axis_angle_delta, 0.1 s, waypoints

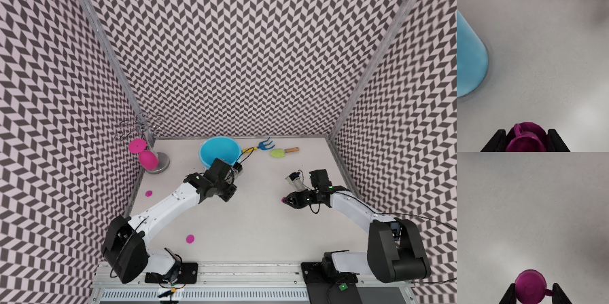R 272 -186 86, 26 58 -77, 46 -78 -43, 31. L 285 71 179, 40 -39 -83, -70 -71 -1, 35. Camera -102 65 887, 64 2 -77, 0 -100 -2

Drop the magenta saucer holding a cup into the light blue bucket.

right position: -0.2 1.2 0.5; rotation: 0.30 0.90 -0.31 10.0; gripper: 2.4
left position: 2.7 1.1 2.0; rotation: 0.49 0.49 0.72 3.0; gripper: 2.8
